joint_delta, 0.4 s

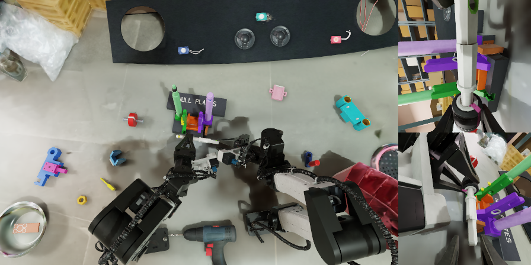R joints 4 83 13 36 -49 -64, 273 -84 82, 49 79 -36, 79 -23 57, 26. L joints -47 105 15 73 -28 82, 306 20 77, 92 -29 -26, -24 8 -97, 32. Camera 87 17 829, 30 -5 -95, -15 -99 0

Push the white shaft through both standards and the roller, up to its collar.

R519549510558518538499 L500500500500500500468
